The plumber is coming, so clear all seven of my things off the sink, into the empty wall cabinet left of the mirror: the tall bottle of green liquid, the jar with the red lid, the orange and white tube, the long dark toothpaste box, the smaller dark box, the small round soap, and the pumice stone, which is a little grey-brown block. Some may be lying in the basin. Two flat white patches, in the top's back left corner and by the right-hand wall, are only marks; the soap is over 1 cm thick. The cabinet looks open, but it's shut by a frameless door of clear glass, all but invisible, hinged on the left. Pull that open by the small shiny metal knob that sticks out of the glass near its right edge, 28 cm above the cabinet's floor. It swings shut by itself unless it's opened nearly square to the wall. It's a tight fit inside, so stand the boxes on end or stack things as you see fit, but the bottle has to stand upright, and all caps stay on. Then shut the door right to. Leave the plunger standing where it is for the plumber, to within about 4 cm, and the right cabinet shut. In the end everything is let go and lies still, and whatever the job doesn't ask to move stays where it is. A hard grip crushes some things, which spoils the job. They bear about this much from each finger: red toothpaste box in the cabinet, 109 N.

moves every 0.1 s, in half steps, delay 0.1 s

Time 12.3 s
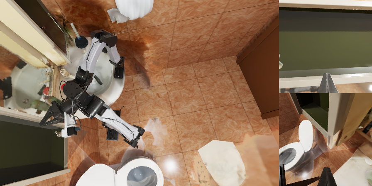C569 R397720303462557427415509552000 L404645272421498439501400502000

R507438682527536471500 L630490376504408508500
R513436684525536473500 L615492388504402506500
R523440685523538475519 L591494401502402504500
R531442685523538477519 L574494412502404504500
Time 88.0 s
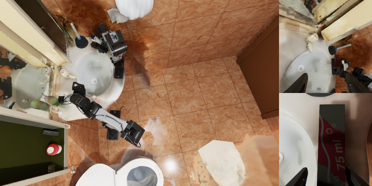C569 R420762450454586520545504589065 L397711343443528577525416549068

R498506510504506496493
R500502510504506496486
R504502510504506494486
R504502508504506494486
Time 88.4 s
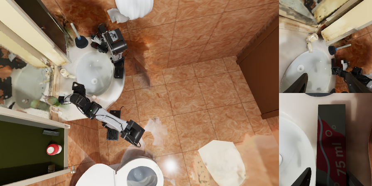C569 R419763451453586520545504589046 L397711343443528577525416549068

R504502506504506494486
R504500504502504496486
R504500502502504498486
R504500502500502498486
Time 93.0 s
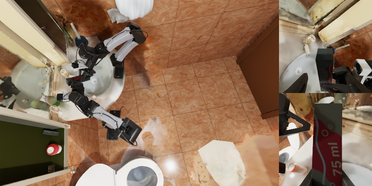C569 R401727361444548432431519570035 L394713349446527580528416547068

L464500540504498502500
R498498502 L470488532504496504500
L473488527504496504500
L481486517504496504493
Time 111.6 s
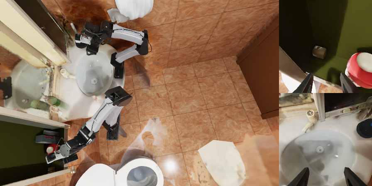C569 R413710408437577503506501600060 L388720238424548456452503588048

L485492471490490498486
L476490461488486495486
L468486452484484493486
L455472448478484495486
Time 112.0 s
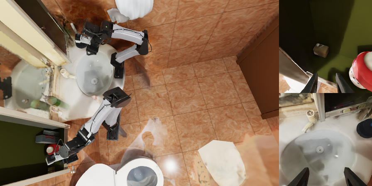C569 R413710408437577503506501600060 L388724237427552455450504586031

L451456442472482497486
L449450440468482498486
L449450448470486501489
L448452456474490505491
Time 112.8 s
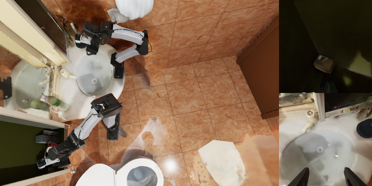C569 R413710408437577503506501600060 L378728229435554446446517582000

L477484477487496511500
L483492479488494509500
L485498481488494509500
L487506481490494506500
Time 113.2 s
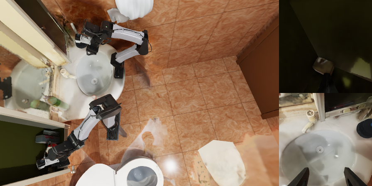C569 R413710408437577503506501600060 L377728229434552445446518582000

L487510481492494504500
L489514483494494502500
L489514483494494500500
L489514483494494500500
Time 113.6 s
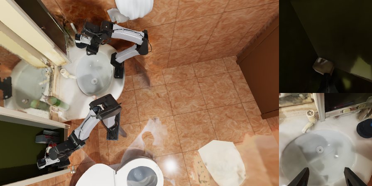C569 R413710408437577503506501600060 L377728229433550445445518582000

L489514483496494500500
L489514483496494500500
L489514483496494500500
L489514483496494500500
L489514483496494500500
L489514483496494500500
L489514483496494500500
L489514483496494500500
L489514483496494500500
L487514483496494500500
L489514483496494500500
L491516488498496498500
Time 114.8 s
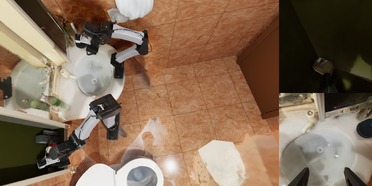C569 R413710408437577503506501600060 L377728229433550444445518582000

L494516494502498496500
L498510496502500498500
L500504500
L502502506500502500500
L504500510
L511496513500504502500
L513490513500506504500
L513484517500508510500
L511482519501508512500
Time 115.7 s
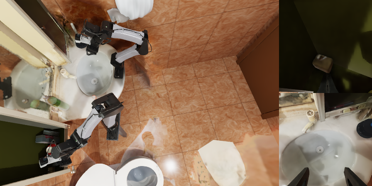C569 R413710408437577503506501600060 L379727230432549446446517583000

L503486526503514516509
L495486530503518520509
L491486528503522524515
L485478527501526530510
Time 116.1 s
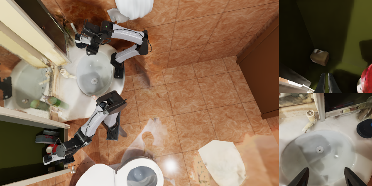C569 R413710408437577503506501600060 L382728234426547451451512586008

L483474511502522532508
L480474501499518530500
L474482495499512524500
L470496493501510518500
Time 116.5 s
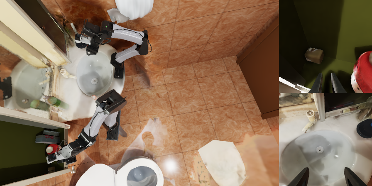C569 R413710408437577503506501600060 L382728236418540460458505591017

L466500494503506512500
L466496492500504510500
L465490490498502510500
L467486486498502510500
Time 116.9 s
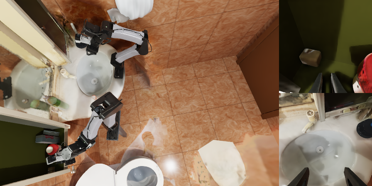C569 R413710408437577503506501600060 L379731235416539462460503592017

L469490483500498508500
L471494483500494504500
L473496485502494502500
L477496485502492502500
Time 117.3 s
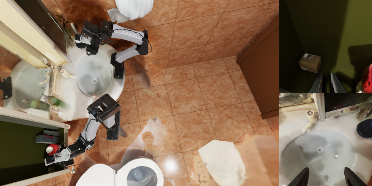C569 R413710408437577503506501600060 L377731234415537462460503592017

L483498485502492502500
L487498487500490502500
L487498487500492500500
L487498487500492500500
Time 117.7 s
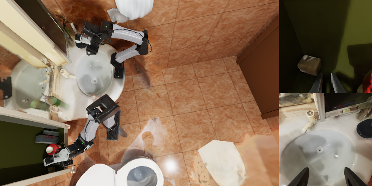C569 R413710408437577503506501600060 L376731234415537461459502591017

L487498489500494500500
L490498490
L496498492
L498498496
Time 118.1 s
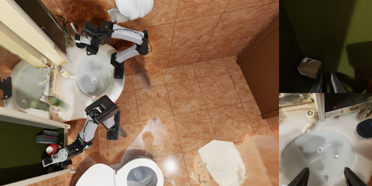C569 R413710408437577503506501600060 L375731233416537460457502590017

hold
hold
hold
L502496492498496500500
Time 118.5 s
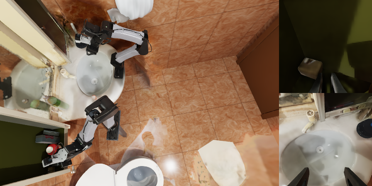C569 R413710408437577503506501600060 L375731232417537459457502590017

L505492486496492500500
L507492482496492500500
L509490478496490502500
L509490480496490502500
L507490482496492502500
L513490483496488500500
L519492483496484500500
L523490483496482500500
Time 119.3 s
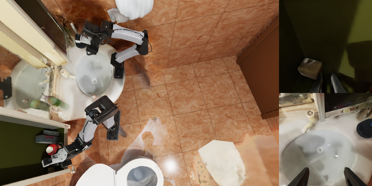C569 R413710408437577503506501600060 L375731232417537458456503590017

L531490480496478500500
L537490482496476500500
L541490480496472502500
L545494480496468502500
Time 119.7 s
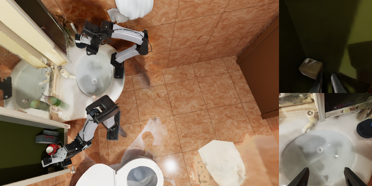C569 R413710408437577503506501600060 L375730232418537456454503589017

L549500478496464500500
L547502480498466498500
L545504484498468498500
L544506490500474496500
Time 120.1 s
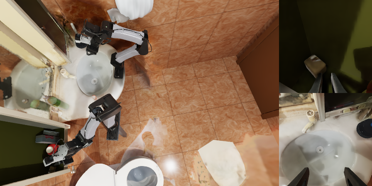C569 R413710408437577503506501600060 L378730232422537449446504584017

L540508498502480496500
L536506506506488494500
L533510518508494492500
L527504521508498494500
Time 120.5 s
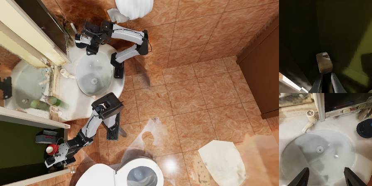C569 R413710408437577503506501600060 L382729231428539442439506579017

L523494521506498496500
L517488517
L513480513
L506478510502500502500
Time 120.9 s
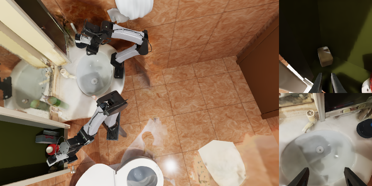C569 R413710408437577503506501600060 L384729233430542442438506578017

L502474506
L500476504498502506500
L500476504498502506500
L500476504496502508500
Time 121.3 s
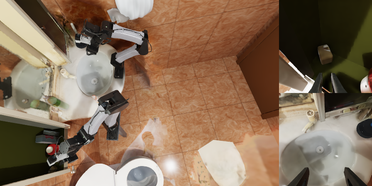C569 R413710408437577503506501600060 L385729233431544442438506578017

L500476504496502508500
L500476504496502508500
L500482502498502506500
L498490502
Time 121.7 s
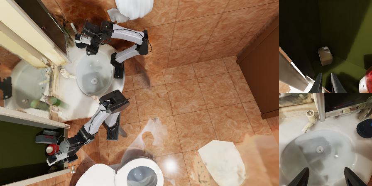C569 R413710408437577503506501600060 L385726233430541442438505578017

hold
hold
hold
L496494498498498504517
L496490494496496506517
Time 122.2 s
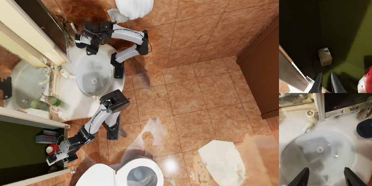C569 R413710408437577503506501600060 L385726234430541442438505578021

L491492488494494506509
L487492485492494508500
L483500483492494508500
L481508481492494506500
